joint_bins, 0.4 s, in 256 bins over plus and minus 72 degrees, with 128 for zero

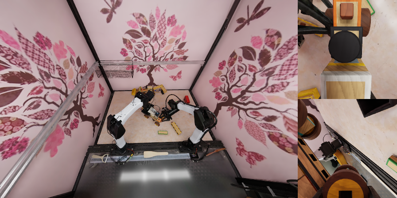R joints 22 102 66 -58 -64 23, 221 -55 133, -36 82 -44, -26 -54 -80, 51. L joints -39 99 100 -79 14 90, 245 46 205, -1 -31 -95, -76 62 -19, 31. Camera -140 80 871, 64 -3 -77, -4 -100 0

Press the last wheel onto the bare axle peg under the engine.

128 128 129 127 128 127 176 128 128 128 127 127 128 0
